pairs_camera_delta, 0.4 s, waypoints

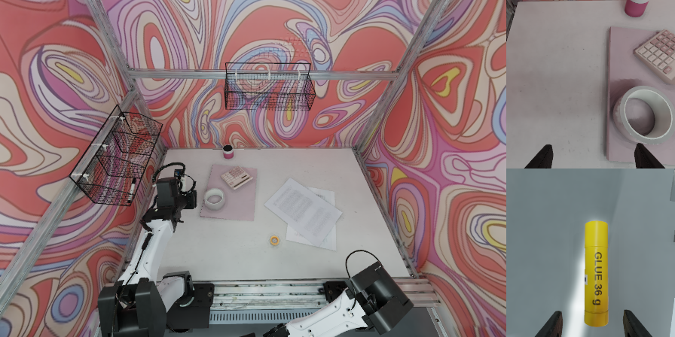R -57 563 596, -55 63 56, -23 -75 62, 48. L -266 103 825, -1 -15 99, 100 0 1, 64. Camera 873, 1 -63 -78

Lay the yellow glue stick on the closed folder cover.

R: position x=-9 y=-10 z=-11 rotation rx=-0.6 ry=-2.6 rz=+3.8 grip=+1 | L: position x=+0 y=+0 z=+0 rotation rx=+0.2 ry=-0.1 rz=+0.0 grip=+1
